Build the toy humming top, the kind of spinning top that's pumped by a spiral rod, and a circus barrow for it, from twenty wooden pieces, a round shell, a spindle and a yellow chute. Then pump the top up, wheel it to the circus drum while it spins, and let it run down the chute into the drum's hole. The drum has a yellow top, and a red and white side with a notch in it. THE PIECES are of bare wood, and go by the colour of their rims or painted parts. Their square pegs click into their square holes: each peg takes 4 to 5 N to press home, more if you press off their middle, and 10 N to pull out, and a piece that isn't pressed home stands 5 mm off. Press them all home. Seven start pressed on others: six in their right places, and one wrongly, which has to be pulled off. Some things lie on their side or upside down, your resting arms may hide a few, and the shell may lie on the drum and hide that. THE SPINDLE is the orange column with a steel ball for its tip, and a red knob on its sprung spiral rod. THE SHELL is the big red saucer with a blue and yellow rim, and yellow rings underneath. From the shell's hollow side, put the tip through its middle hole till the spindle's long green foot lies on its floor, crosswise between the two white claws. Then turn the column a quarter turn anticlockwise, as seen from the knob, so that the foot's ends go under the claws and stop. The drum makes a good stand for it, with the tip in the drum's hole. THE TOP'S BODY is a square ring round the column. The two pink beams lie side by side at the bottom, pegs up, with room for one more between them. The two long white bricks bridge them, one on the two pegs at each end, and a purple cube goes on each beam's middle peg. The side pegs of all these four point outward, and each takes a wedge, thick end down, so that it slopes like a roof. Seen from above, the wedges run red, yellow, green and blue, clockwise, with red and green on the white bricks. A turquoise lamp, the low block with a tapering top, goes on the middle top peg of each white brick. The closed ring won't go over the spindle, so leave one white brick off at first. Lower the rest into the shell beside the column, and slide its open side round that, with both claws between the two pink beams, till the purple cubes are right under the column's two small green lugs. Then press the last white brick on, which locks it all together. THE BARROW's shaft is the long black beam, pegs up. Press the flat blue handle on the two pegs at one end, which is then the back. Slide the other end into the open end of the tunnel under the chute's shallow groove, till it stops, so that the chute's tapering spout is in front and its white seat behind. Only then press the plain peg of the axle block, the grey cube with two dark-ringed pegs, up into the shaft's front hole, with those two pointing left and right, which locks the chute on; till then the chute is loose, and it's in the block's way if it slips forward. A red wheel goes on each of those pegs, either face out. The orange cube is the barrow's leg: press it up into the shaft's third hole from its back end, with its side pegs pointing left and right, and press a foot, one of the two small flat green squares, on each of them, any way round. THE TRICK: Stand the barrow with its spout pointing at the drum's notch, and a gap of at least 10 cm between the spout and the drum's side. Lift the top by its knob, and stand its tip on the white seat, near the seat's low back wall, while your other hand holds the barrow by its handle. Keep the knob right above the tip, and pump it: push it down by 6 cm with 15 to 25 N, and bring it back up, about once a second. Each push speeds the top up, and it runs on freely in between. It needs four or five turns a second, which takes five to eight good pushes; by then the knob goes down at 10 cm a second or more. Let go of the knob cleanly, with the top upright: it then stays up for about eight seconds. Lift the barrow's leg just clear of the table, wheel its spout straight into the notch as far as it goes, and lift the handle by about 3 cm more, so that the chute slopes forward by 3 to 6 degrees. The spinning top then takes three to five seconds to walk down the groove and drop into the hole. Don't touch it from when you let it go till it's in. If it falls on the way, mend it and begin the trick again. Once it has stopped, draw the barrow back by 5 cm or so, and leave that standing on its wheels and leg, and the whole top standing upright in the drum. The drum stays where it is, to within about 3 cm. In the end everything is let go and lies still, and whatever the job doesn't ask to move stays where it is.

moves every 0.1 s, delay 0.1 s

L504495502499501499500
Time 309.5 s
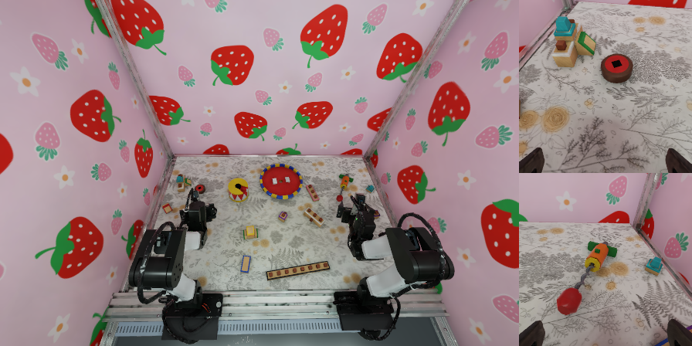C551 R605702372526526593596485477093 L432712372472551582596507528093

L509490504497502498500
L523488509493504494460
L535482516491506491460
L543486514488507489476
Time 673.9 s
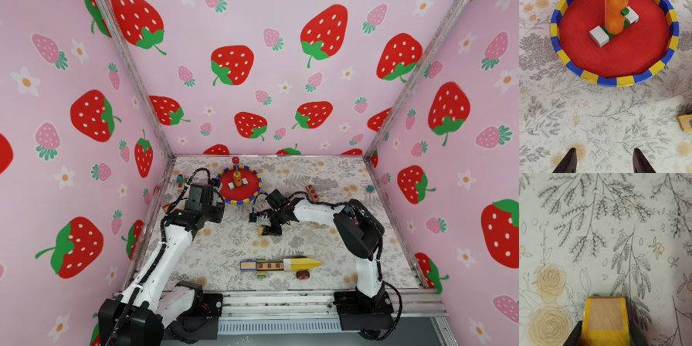C551 R506723347452588498500503600030 L461682354517577562597500474043

R507472525496520496490
R510475530495525495490
R512479531495527494490
R513484530494528494490
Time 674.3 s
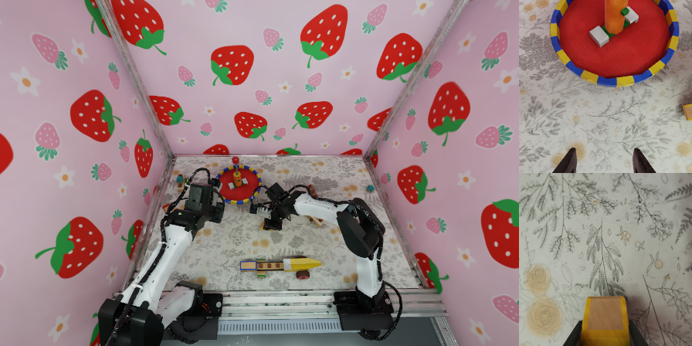C551 R508717354456590503520506598030 L461682354517577562597500474043

R515490527493528493490
R516494527493528493490
R517495527493528493490
R518493527494529494490
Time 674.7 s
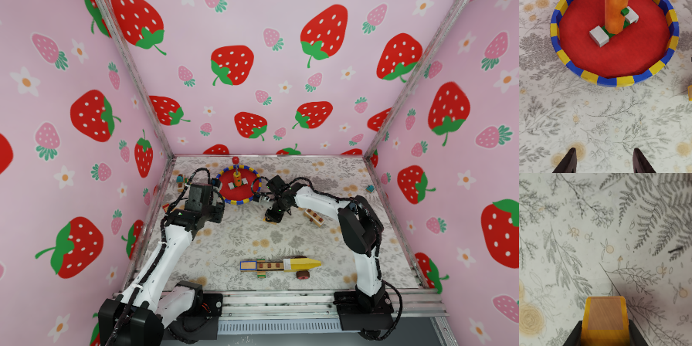C551 R511716361463593508542509590030 L461682354517577562597500474043

R518493526495529494490
R519492526496529494490
R519492526496529494490
R520493526496529494490
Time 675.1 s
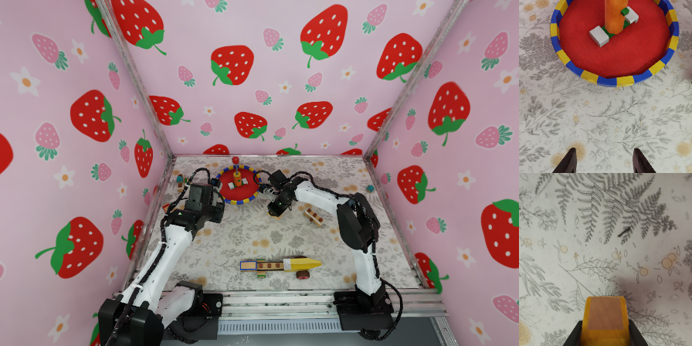C551 R517715369473596512568510573030 L461682354517577562597500474043

R521493525497529495490
R522493524497529495490
R523493523498530495490
R523492524499530495490
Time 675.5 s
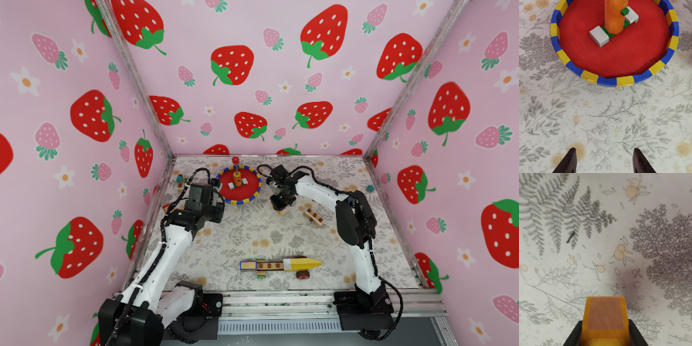C551 R523715376482597515585508551030 L461682354517577562597500474043

R523492523499530494490
R524492522500530494490
R525493522500530494490
R528493520500530494490
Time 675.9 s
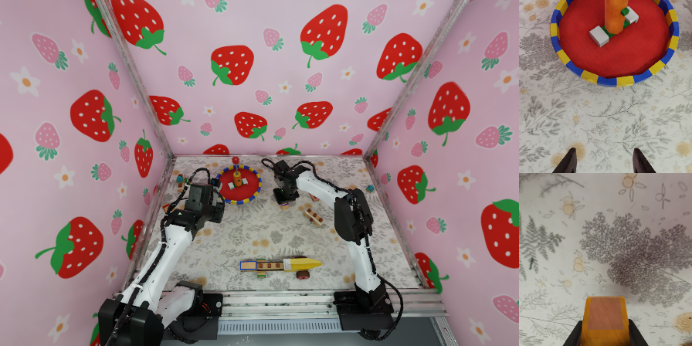C551 R529714381491598517596504526030 L461682354517577562597500474043

R528492520501530495490
R529492519502530495490
R529492519502530494490
R529492519503530494490
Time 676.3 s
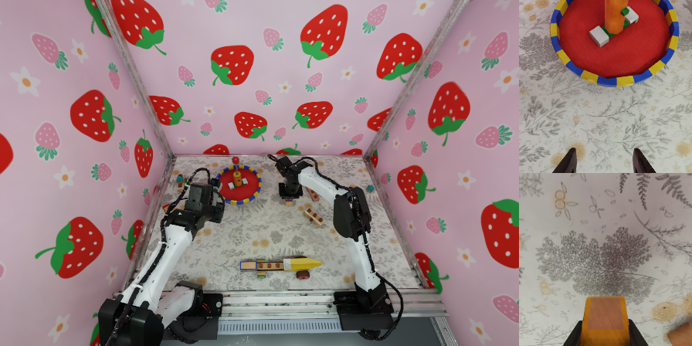C551 R536714387500598518600500498030 L461682354517577562597500474043

R530492518503530494490
R532492515503530493490
R533491516504529493490
R533491515505529493490
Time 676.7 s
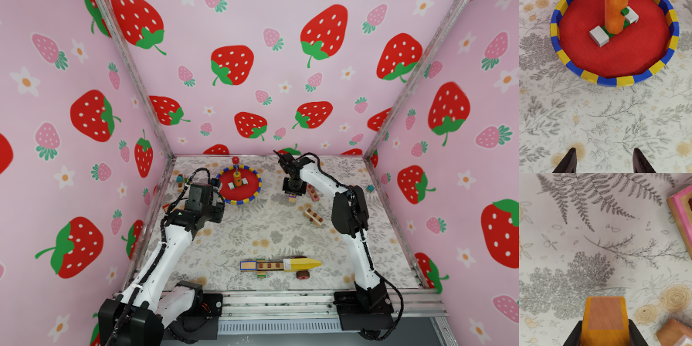C551 R544713392510598518596496471030 L461682354517577562597500474043

R534492514505529493490
R534492513506530493490
R535492513506530492490
R536491511507530492490
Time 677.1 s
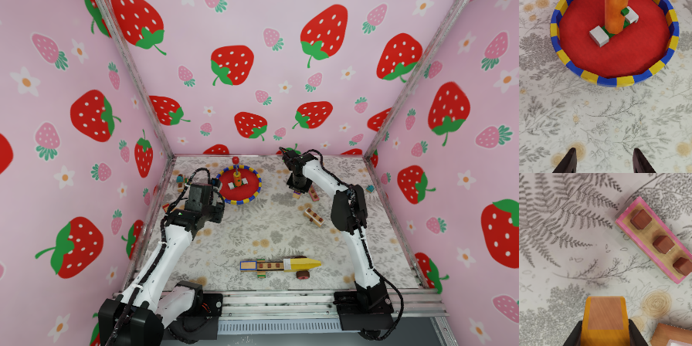C551 R552713396519596518584493446030 L461682354517577562597500474043

R536491511507529492490
R537491509507529491490
R537491510508529491490
R538493508508529490490
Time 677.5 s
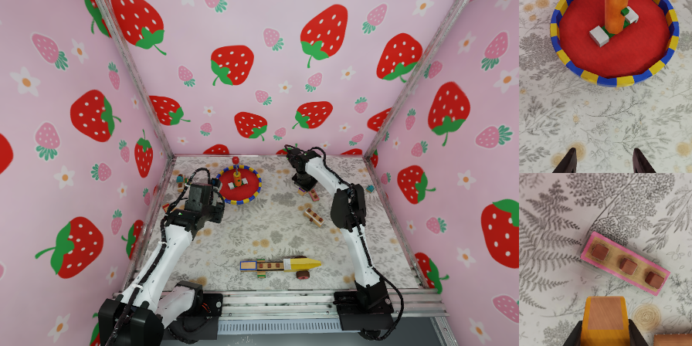C551 R560712399529594517566494425030 L461682354517577562597500474043

R537493506508527490490
R530493504507521491490
R526494503506518492490
R523494503506515492490
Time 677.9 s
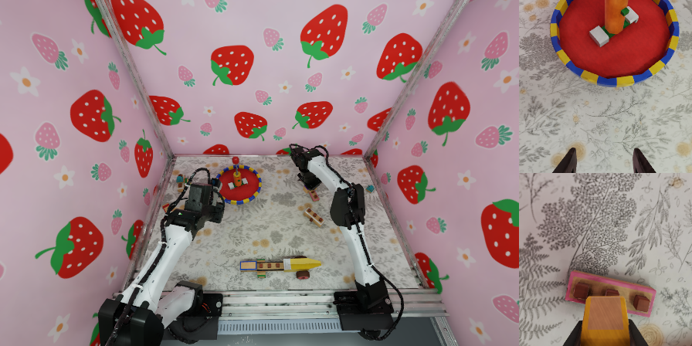C551 R568713401537592515548495412030 L461682354517577562597500474043

R522495504506514493490
R521495503505512493490
R519496503504510493490
R518499503503509493490
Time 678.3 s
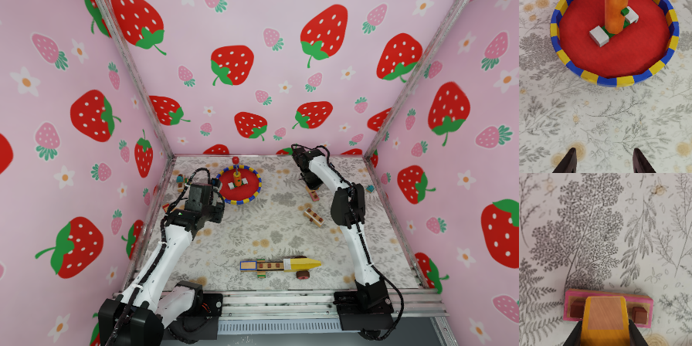C551 R571713402541590515537498407030 L461682354517577562597500474043

R516500502503508493490
R515500502503507493490
R514496501502505494490
R512496501501503494490
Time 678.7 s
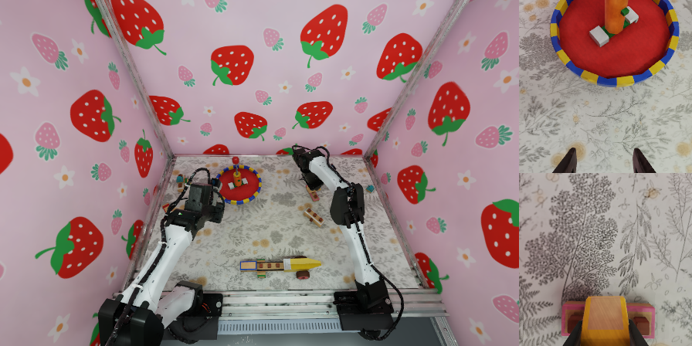C551 R573715402543589514532499405030 L461682354517577562597500474043

R511496501501502495490
R511496501501502495490
R510496501501502495490
R510496500501502495490
